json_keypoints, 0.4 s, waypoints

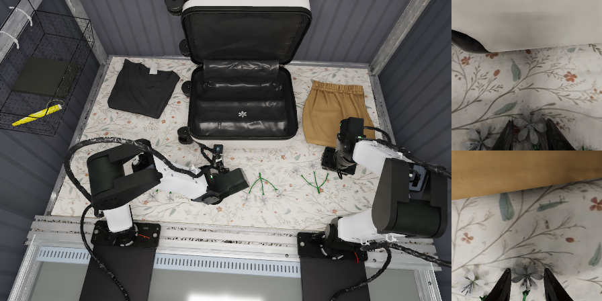R 266 -337 19, 25 -6 -97, -26 -97 0, 34. L 225 50 14, 69 2 -72, -1 -100 -3, 34. Camera -144 1 862, 47 2 -88, 6 -100 0
{"right": {"points": [235.6, -329.8, 135.0, 272.5, -311.4, 19.1, 258.6, -363.5, 18.9]}, "left": {"points": [142.0, 47.7, 100.8, 224.9, 22.9, 13.4, 225.2, 77.2, 15.2]}}

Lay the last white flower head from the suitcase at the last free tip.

{"right": {"points": [237.0, -331.9, 141.3, 271.8, -312.9, 24.8, 258.0, -365.6, 24.8]}, "left": {"points": [145.1, 45.8, 126.5, 228.5, 19.4, 40.0, 228.8, 73.7, 40.8]}}
